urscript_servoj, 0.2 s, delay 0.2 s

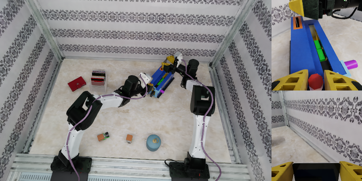R joints -3 143 98 44 -59 1, 613 -190 157, 56 83 0, 83 -56 -1, 53. L joints -39 123 77 26 10 3, 453 -93 125, 62 -71 -35, -75 -66 0, 17. Camera -121 -27 954, 53 2 -85, 5 -100 1
servoj([-0.0492, 2.4926, 1.7189, 0.7745, -1.0234, 0.0226]) # right
rq_move(110) # right
servoj([-0.6811, 2.1541, 1.3499, 0.4545, 0.1779, 0.0596]) # left
rq_move(208) # left

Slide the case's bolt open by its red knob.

servoj([-0.0497, 2.4322, 1.7307, 0.6968, -1.0169, 0.0223]) # right
rq_move(119) # right
rq_move(216) # left
